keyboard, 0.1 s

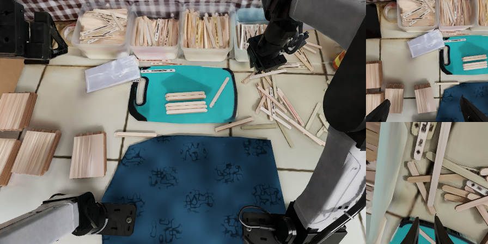R 206 504 370, -1 100 8, 36 8 -93, 18. L -256 257 239, 3 89 45, 100 0 -7, 92. Camera 555, -2 93 37, 100 2 0

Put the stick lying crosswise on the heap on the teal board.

R> d2 w1 e1
